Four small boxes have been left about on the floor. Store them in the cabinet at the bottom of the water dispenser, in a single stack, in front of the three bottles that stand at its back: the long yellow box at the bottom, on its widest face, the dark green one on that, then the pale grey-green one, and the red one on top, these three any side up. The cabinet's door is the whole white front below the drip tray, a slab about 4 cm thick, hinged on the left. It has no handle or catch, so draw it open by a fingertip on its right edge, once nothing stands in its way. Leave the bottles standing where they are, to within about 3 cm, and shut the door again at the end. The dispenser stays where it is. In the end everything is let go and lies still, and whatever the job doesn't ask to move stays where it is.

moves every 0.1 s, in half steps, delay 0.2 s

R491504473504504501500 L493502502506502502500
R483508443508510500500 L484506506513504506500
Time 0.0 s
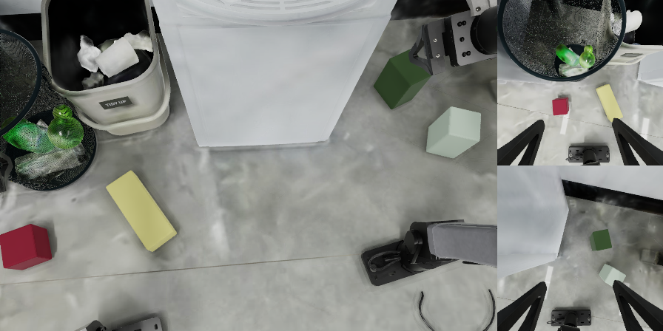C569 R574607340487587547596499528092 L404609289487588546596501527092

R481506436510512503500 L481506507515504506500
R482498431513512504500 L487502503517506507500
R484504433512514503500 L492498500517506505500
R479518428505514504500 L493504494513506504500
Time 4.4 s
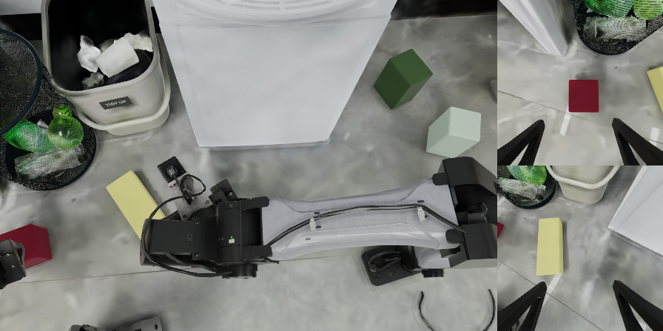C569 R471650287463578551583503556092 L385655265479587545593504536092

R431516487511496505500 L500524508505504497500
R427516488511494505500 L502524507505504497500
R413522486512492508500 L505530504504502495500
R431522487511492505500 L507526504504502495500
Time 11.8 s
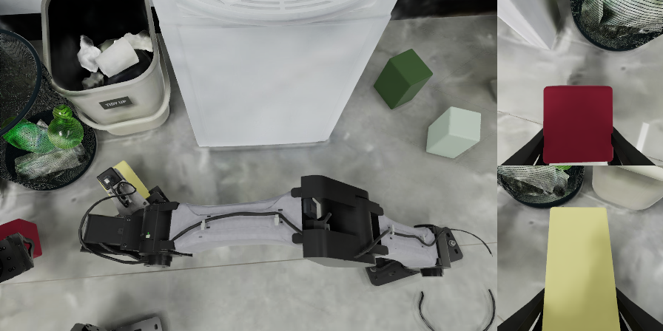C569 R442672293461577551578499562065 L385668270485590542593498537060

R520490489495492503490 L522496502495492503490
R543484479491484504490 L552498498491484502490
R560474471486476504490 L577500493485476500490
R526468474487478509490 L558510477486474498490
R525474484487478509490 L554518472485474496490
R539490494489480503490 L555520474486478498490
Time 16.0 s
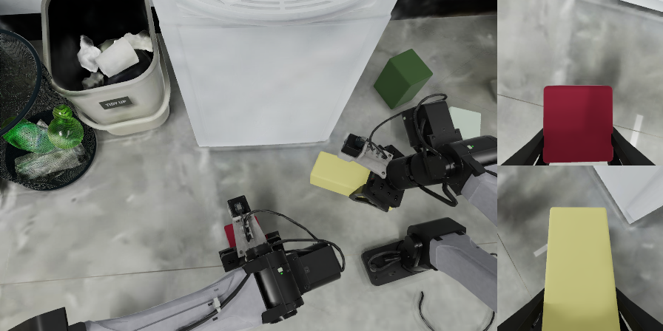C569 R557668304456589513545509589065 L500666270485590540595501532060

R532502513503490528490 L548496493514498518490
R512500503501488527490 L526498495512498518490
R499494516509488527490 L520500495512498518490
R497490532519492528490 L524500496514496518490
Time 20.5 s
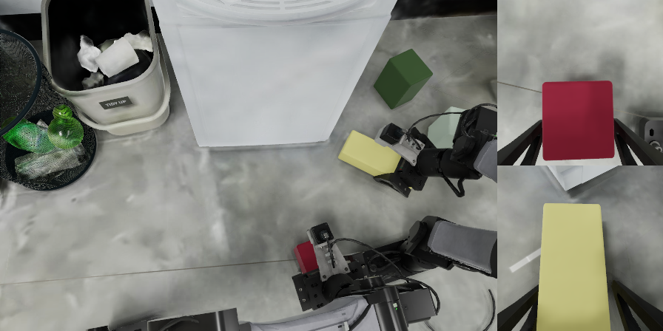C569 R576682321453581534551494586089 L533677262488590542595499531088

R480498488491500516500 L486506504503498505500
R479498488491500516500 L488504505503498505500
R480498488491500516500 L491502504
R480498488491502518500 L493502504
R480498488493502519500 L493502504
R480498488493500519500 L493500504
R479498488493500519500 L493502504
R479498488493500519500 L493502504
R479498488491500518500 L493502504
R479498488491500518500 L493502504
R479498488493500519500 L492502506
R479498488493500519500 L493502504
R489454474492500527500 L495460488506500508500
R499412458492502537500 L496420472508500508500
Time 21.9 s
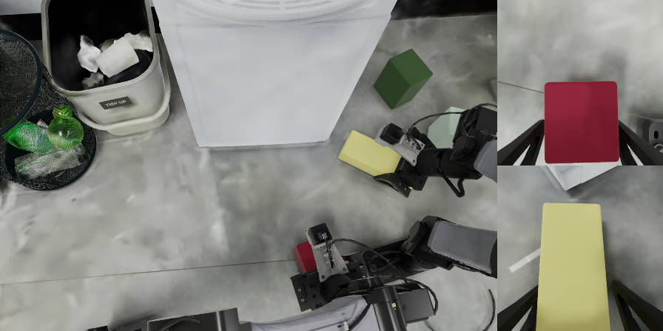C569 R577682321453581534551494586089 L533678262487590542595499531088

R509374455491504539500 L499380458509502507500
R500358450487502540500 L500360448509506505500
R458362459474506549500 L467370478513520499500
R423368472463514556500 L436384513516530496500
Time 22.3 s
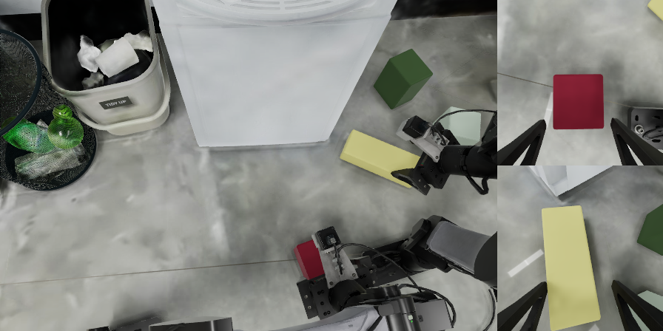C569 R585671321455580539557493582089 L535668259487589544595498531088

R407388484460520559460 L414398538517536492500
R413402492456528558460 L435404552518538480500
R429420494458532555460 L459422555519536476500
R437424503456534552460 L466436553519538476460
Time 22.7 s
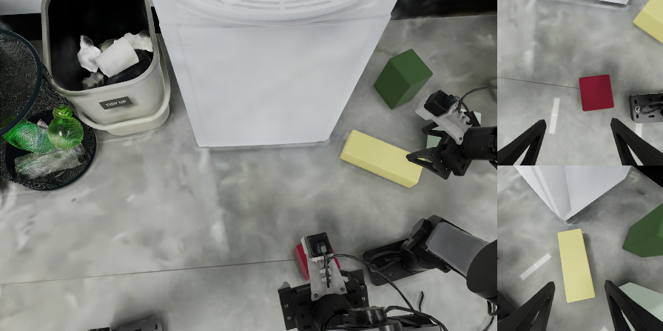C569 R582653321449579535560503580060 L523655257491587548598499519088

R440424508457536550461 L467440549519542476460
R443432509460532547481 L473442542517538476460
R442432513455534550500 L472434540516542471460
R441432517450536550500 L471434537517548469461
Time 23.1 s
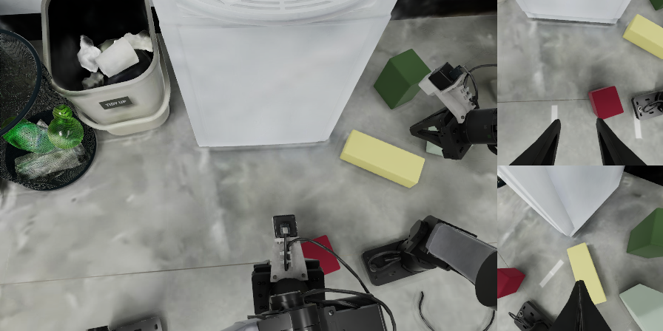C569 R576643323446577534570519569000 L511649263504585552600493503044

R449444511456528546500 L484448527511540474480
R449440511456530544500 L487442525514542473500
R447438510455532543500 L489442526518544472500
R449440511459526540500 L483450522518540474500
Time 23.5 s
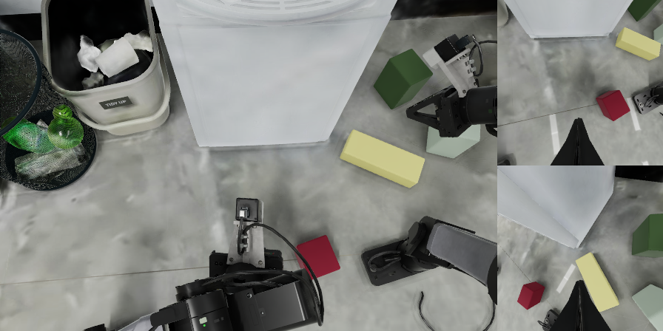C569 R572635328442575533576534556000 L501643269519581555598486487000

R446436514457528542500 L481436524521542471500
R443436517453532541500 L482430526526548468500
R448446514458526538500 L488442520522542473500
R443446519461528535500 L485436517529546473500
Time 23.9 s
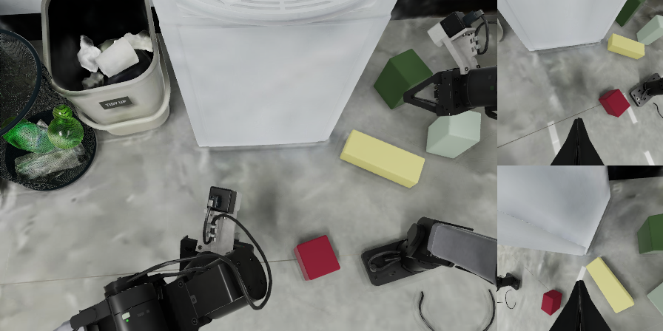C569 R567627331440573533579546541000 L492640273532577555594480472000

R439448526462530533500 L485432515533552472500
R446458522467522528500 L490438512530544473500
R446470528475520522500 L487430509537550473500
R443482534479518515500 L486428504541558472500
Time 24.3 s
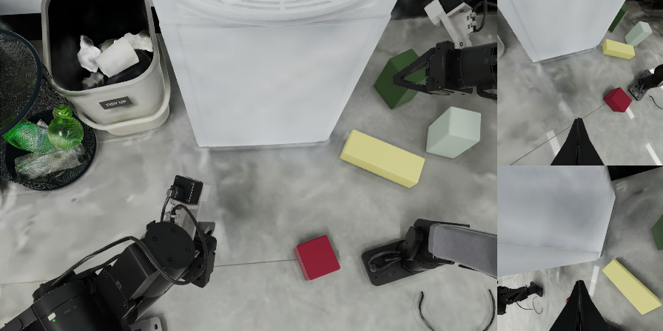C569 R559618334437571532578558525000 L481637277543571555589477460000

R434490527484512512500 L466436503544560471500
R437494524487510511500 L465436490547566472500
R449500519489508509500 L477440477549572468500
R454504514491506510500 L484448468547574466500
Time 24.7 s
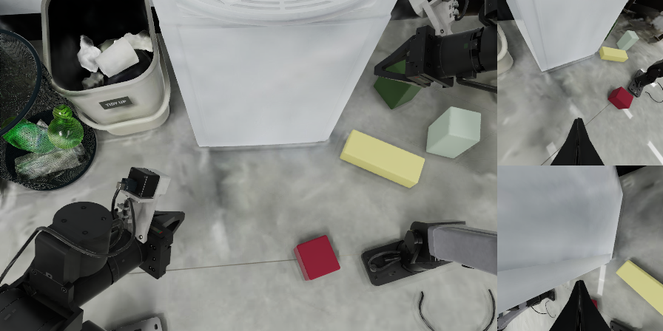C569 R551616336437571532577561517000 L470634280555562556582474449000

R458504509492504508500 L489446464552572465500
R462506504492502508500 L496440463556568462500
R466500482495500509500 L502434469560560463500
R463496461496496513500 L503426476565550462500
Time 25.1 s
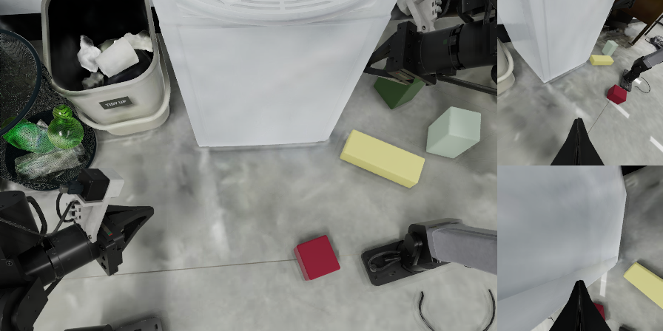C569 R546616337439572534578561513000 L459632281571547552568473432000

R461494433497494518500 L510434480558536477500
R459494416496492520500 L513448483548524493500
R458494434495490519500 L515454483540516499500
R454494435495490519500 L514458487530512498500
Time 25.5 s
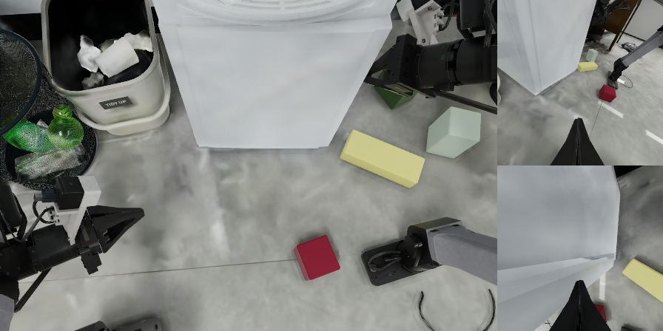C569 R546616331443572539580559511000 L457631280584532544552476418000

R450494434493490519500 L513458491524510494500
R445494416495490519500 L510458493521508493500
R449494438493490519500 L510458493519508493500
R444492442492490521500 L510458493519508491500
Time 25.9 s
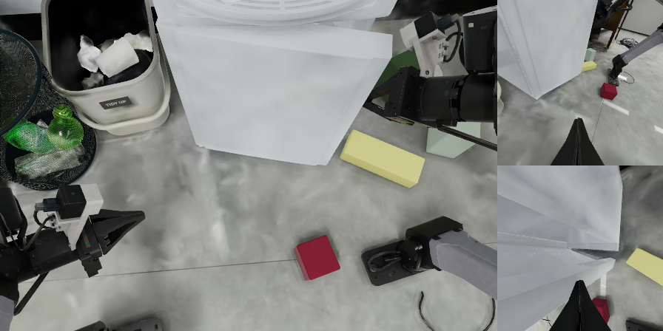C569 R544616321443570542580559511000 L457631279585531543550483415000

R439490443495494519500 L510458494519506491500
R434492433497496518500 L509456496519506491500
R441492458497500518500 L509456496519506491500
R442492471496508515500 L509456496517506490500
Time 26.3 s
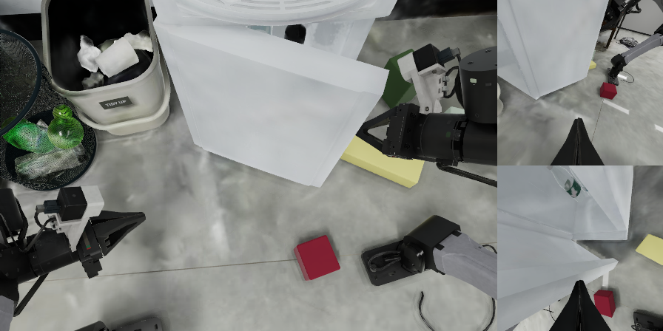C569 R540615305438567541577562516000 L457631279585531543549483414000

R439492474498514514500 L509456496519506491500
R436490469501512513500 L509456496519506491500
R429490472503516513500 L509456496519506491500
R428488475503524511500 L509456496517506490500
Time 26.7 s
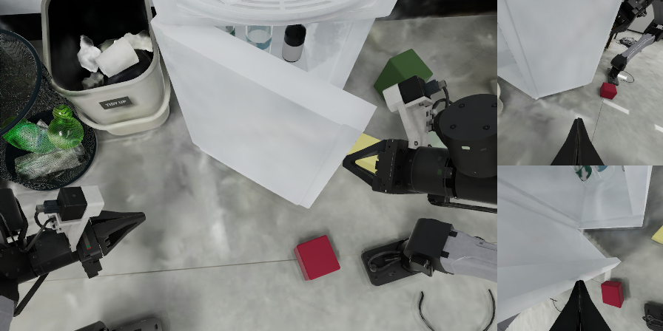C569 R534616294434566537575564519000 L457631279585531543549483414000

R423490472504524509500 L509456496517506490500
R414488472503526511500 L509460496517506492500
R414478474504528514500 L509462496517506492500
R412470473508530517500 L509462496517506492500
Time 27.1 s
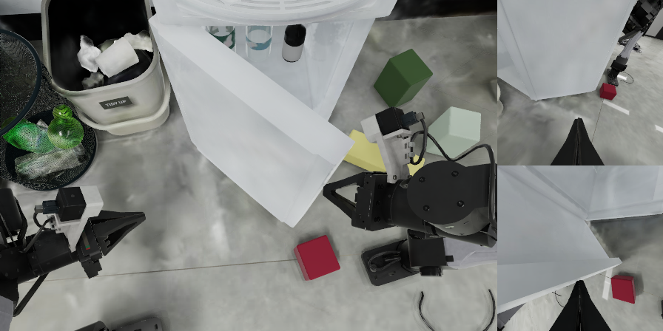C569 R527617285433565536574564521000 L457631279585531543549484414000

R429470488508528517500 L507462498517506492500
R426472491509528519500 L507464498517504492500
R421476492510526517500 L507464498514504494500
R410478487513526514500 L507466498514504494500
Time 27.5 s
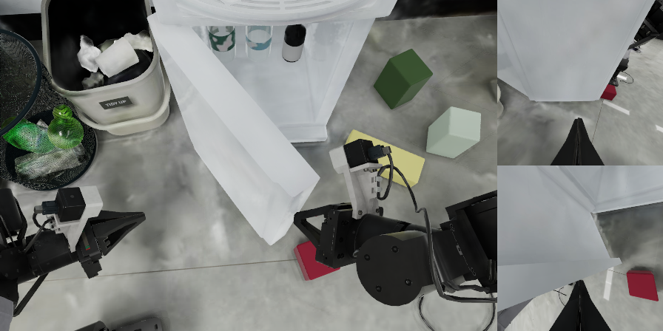C569 R515618274434565537574564520000 L457630279585530543548484414000

R423472495512524516500 L507466498514506494500
R420474498512522516500 L507466498512504493500
R422480503513522512500 L507466498512504493500
R409482499516522511500 L507468498513504491500
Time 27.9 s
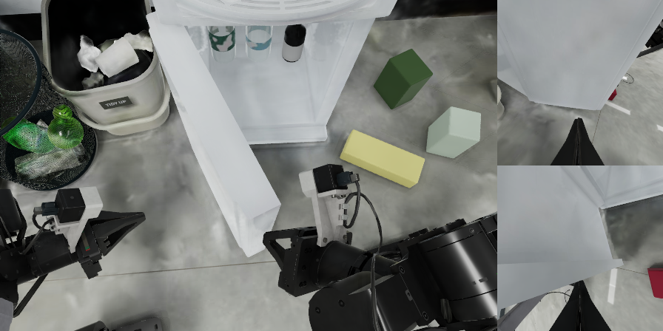C569 R505618267434563540573565518000 L458630279585530543548485414000

R422482505516520511500 L507468498512504493500
R423484509516520511500 L507468498512504493500
R420484513516520509500 L507468498512504493500
R421486513517518507500 L507468498512504493500
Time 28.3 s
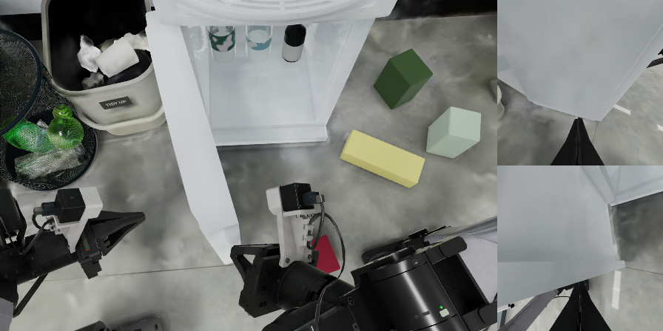C569 R494618263433561544572567518000 L458630279585530543548485414000

R452472501516518502500 L507468498512504493500
R483462493518516497500 L506470500512504493500
R500464494517514492500 L504478499508504494500
R511486491515510485500 L502488501505502495500
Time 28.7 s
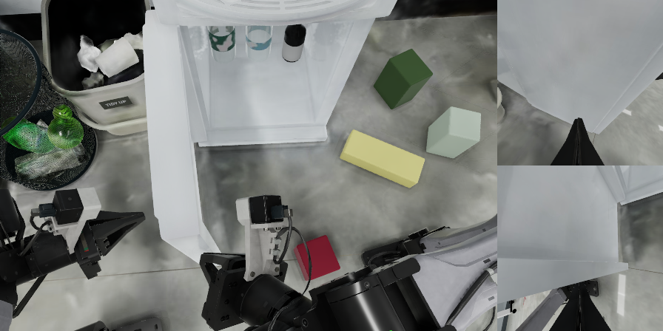C569 R484614261433556548570569516000 L458628278586528543548487413000

R514510487512506479500 L502494501
R513516483512504479500 L502496501
R511516484510502480500
R510516488510502480500
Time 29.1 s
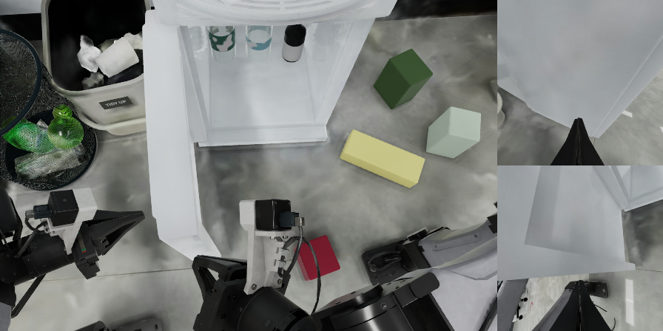C569 R484605258433553552568572515000 L458626278587525543547488412000

R507518490510502480500
R505520489510502480500
R505524489510502480500
R502522492507500483500
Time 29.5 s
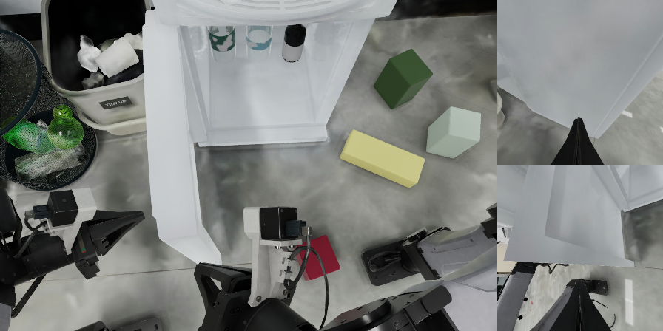C569 R485603256433553553568572515000 L458626278587525543546488412000

R501520496504498487500
R499522498503498488500
R501522498504498487500
R501524498504498487500
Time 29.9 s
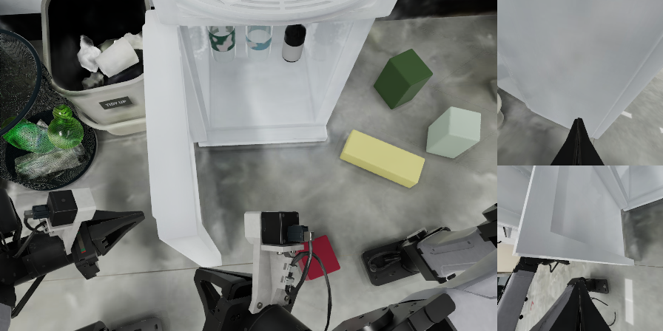C569 R485602255434553553568571514000 L459626278587524543546487412000

R501524498504498487500
R501524498504498487500
R501524498504498487500
R501524498504498487500
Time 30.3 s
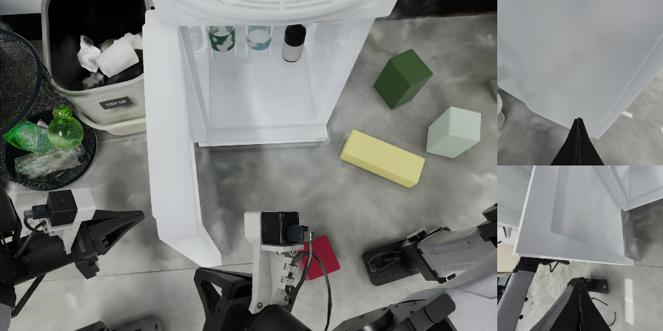C569 R485602255434553553568571514000 L458626278587524543546488412000

R501524498504498487500
R501522498503498488500
R499520498503498490500
R499514498502498492500
R499508498
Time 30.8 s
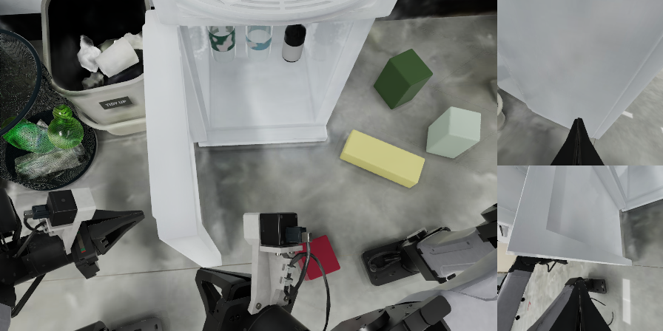C569 R485603255435554553570570515000 L458626278587524543546488412000

R499508498
R497508497
R497506497
R497504497
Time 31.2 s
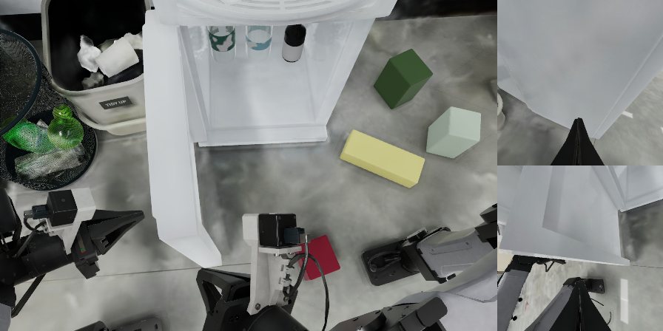C569 R485604255435555553571569516000 L458626278587524543546488412000

R497504497
R497504497
R497504497
R497504497
R497504497
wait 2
R522514490500484492540
R545526480502470486540
R571536491504460480540
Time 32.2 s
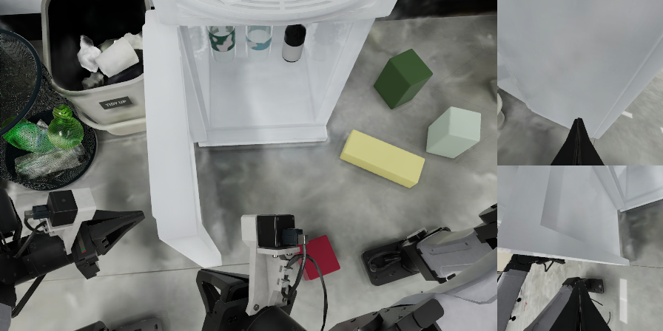C569 R485604255436555553572568516008 L458626278587524543546488412000

R579524501501456484540
R560510507498464491540
R551514517500466492525
R547524524501466490509
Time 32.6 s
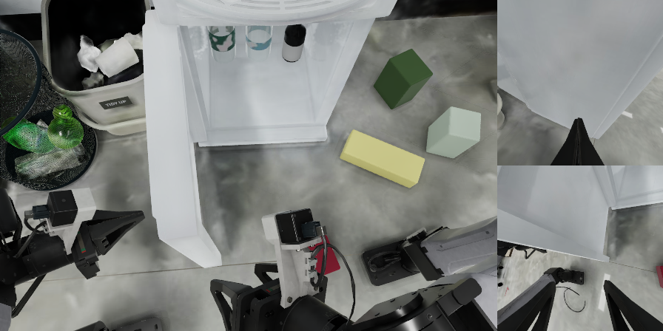C569 R497611255436563544577557530075 L458626278587524543546488412000

R550532535503466488500
R551526541500464492500
R546524542502462494500
R542524541502462494500
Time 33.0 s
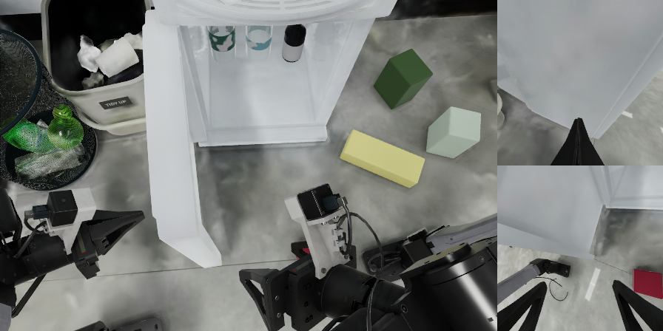C569 R506615260436567537577550541092 L458626278587524543546488412000

R540526536504462495500
R538528536504460495500
R538530534503460497500
R538528534504460499500
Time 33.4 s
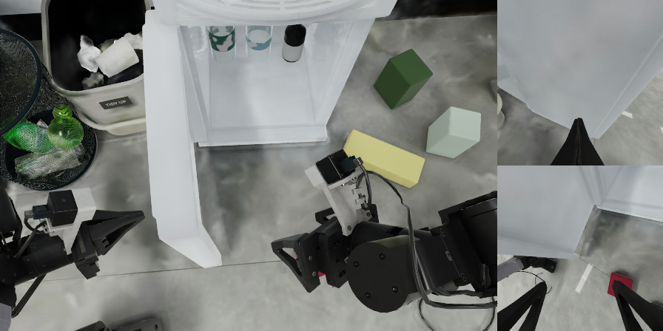C569 R516620271437572530575544550092 L458626278587524543546488412000

R536528529506458500500
R534528528510456503500
R514518510507462504500
R516520509509462505500
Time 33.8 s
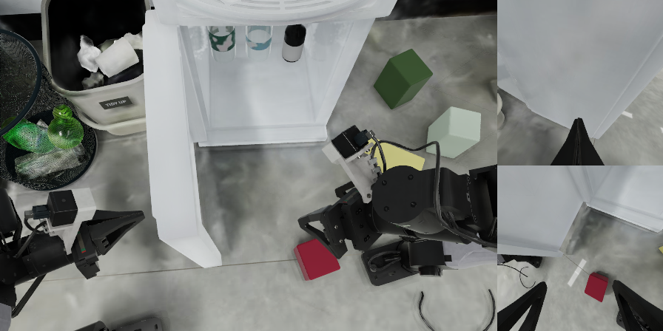C569 R528627282440576525572538558092 L458626278587524543546488412000

R521524512512462503500
R539538530513466499500
R525528515510468501500
R527528508510464501500
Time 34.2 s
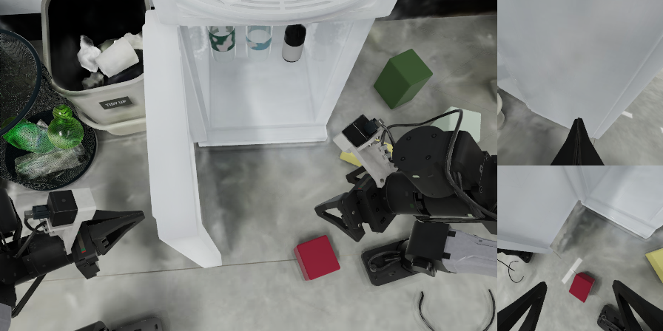C569 R534631289440577523568533565092 L458626278587524543546488412000

R529534508513462499500
R539540517513468499500
R539542517513466499500
R534542518514464502500
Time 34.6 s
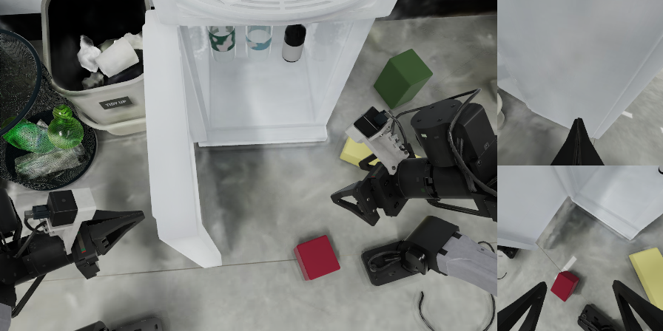C569 R542637296443578524566527570092 L458626278587524543546488412000

R528540518512464501500
R529542521514464502500
R532538526520464504500
R533536524522468504500
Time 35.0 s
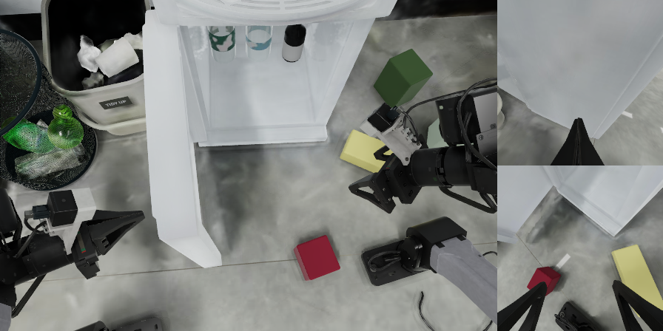C569 R552644302446581524564521574092 L458626278587524543546488412000

R535534524524468505500
R536534527526468503500
R542536535526470503500
R526526526524472503500
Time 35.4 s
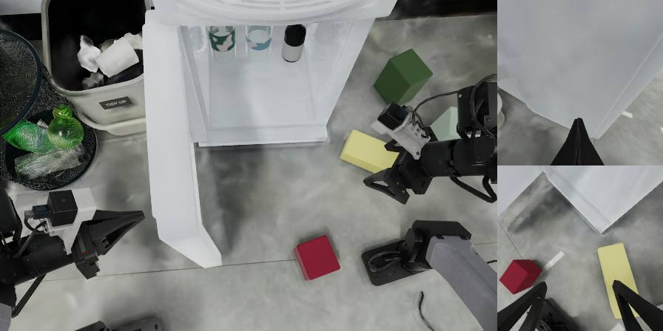C569 R560650308447581525559514579092 L458626278587524543546488412000

R527524530529474502500
R534526541534478499500
R541528547534482499500
R534522543532484499500
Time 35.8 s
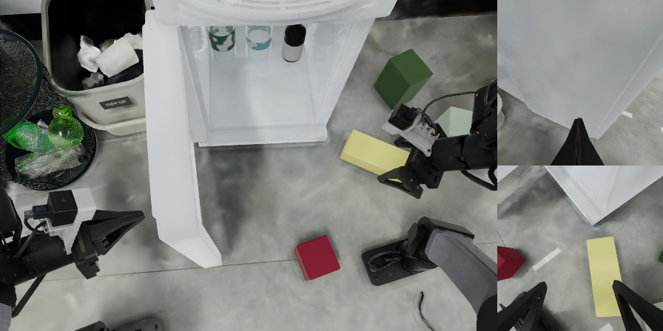C569 R568656312448582523553510584092 L458626278587524543546488412000

R514528531522486502500
R498530520515492506500
R490536514507496510500
R490530512505500512500
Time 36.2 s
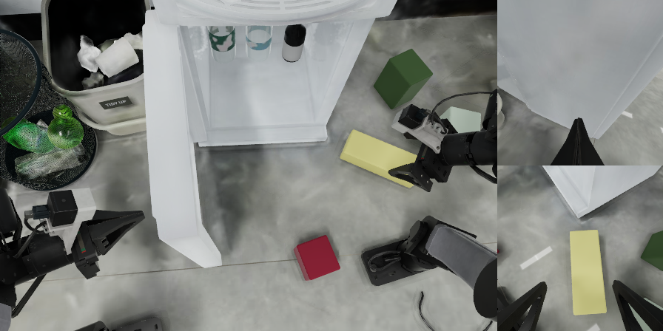C569 R576661318450582528549500587092 L458626278587524543546488412000

R490524512506500510500
R490518512507500510500
R489514509507500510500
R494508507505502505500
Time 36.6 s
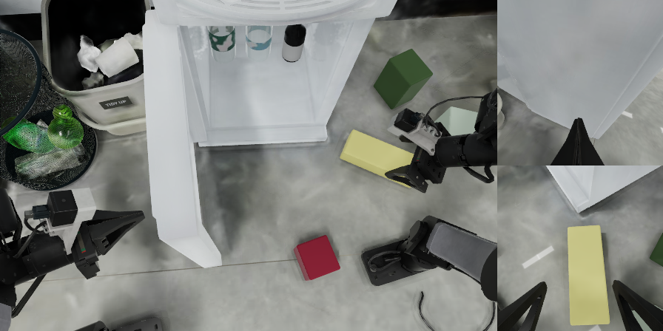C569 R576666318449582526548502588092 L458626278587524543546488412000

R501504504504502499500
R506504502504504495500
R506504502502504494500
R503502503
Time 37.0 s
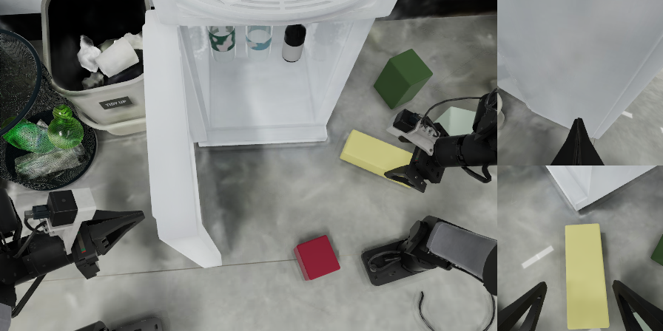C569 R577668319449582526548502588092 L458626278587524543546488412000

hold
R499498504506504502500
R496498505505504504500
R496496505505504504500
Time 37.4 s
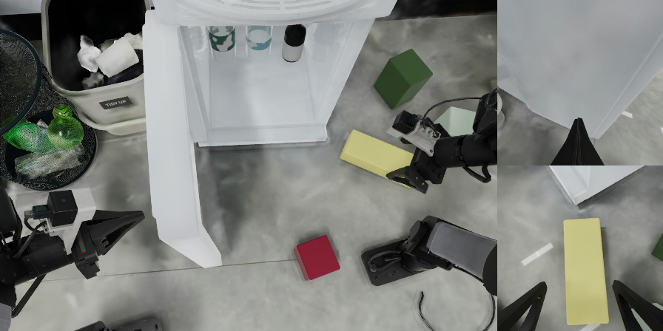C569 R578669318452584525548502587092 L458626278587524543546488412000

R496496505505502504500
R495496505505502504500
R495496505505502504500
R495496505505502504500
R496498505505502504500
R496496505505502504500
R495496505505502504500
R495496505505502504500
R481520517509498507500
R467542530512494510500
R462550531509494511500
R456554531509496511500
R457550536512502510500
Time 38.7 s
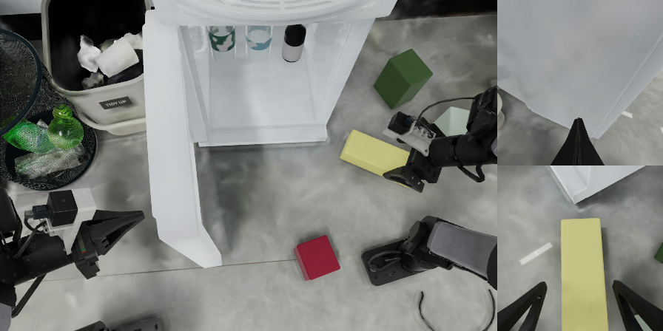C569 R576673320451584524546501589092 L458626278587524543546488412000

R465534529512504510500
R479514523510506509500
R490498522510506509460
R488496513508504508460
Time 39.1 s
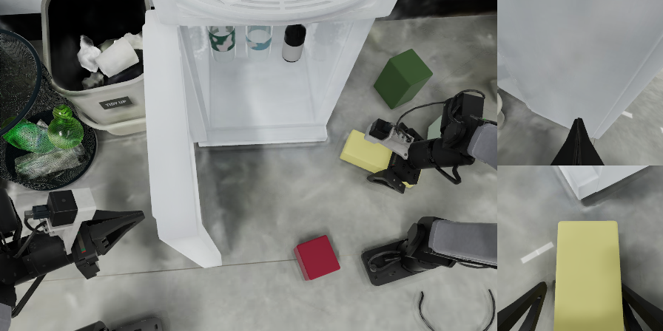C569 R571681322450584523544502590092 L458626278587524543546488412000

R486498506506504510460
R485498502504502509460
R485498502504502509460
R485498500504502509460
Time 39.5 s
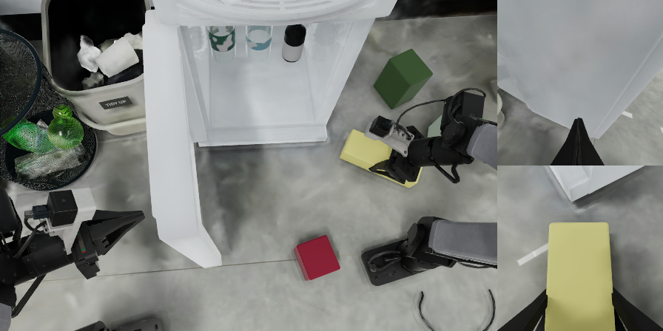C569 R572681324451583525545499589060 L458626278587524543546488412000

R485474502504502509490
R485450502504500509490
R486428504506500510490
R486416504506500510490
R487444494500500508490
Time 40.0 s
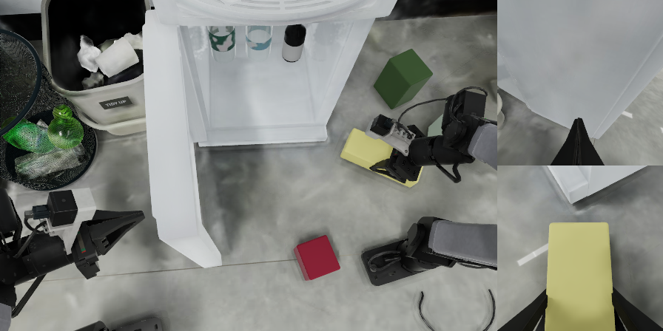C569 R572678324451583526545498589060 L458626278587524543546488412000

R488476484494500507490
R491498481490500506490
R493500488495500505490
R491498493496500505490
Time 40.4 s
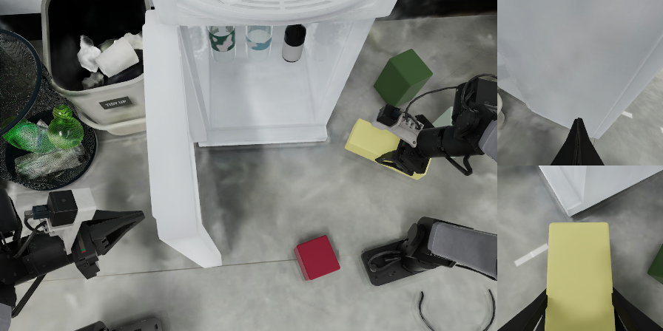C569 R572671325452583528545497589060 L458626278587524543546488412000

R491496495498500506490
R491494495498500506490
R490494497500500506490
R490494497500500506490
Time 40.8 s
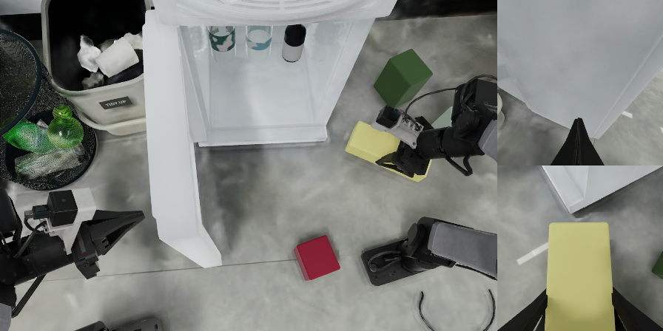C569 R573672324452584526546498589060 L458626278587524543546488412000

R490494497500498506490
R490494497500500506490
R490494497500500506490
R490494497500500506490
R490494497500500506490
R490494497500500508490
R490494497500500508490
R490494497500500506490
R461464476492512506490
R434436454484524504490
R404414471497528503490
R395414497507532504490
R405440521506534508490
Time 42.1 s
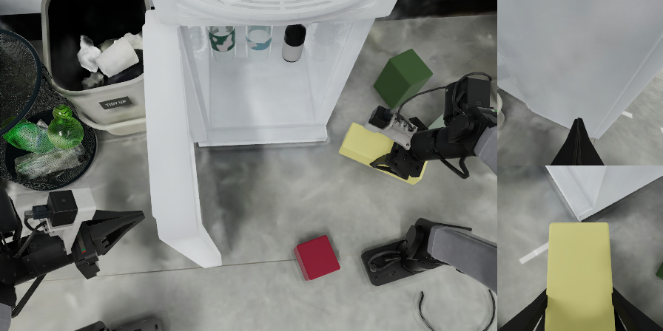C569 R566667321454585525546499589060 L458626278587524543546488412000

R416460532504536509490
R423462551509536511490
R443462555514530510490
R438458557515528513490
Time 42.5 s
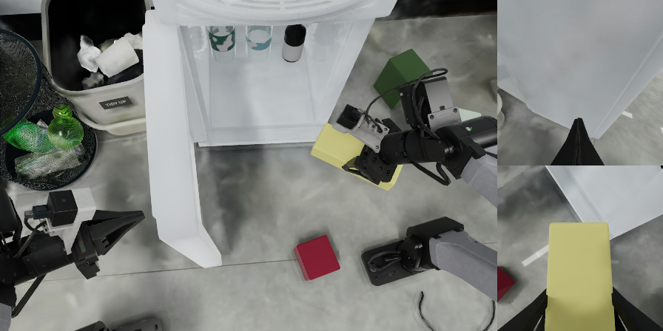C569 R550661317456586525551500586060 L458626278587524543546488412000

R426458556517524513490
R404456554517518513490
R425458552518518516490
R424456555518518516490
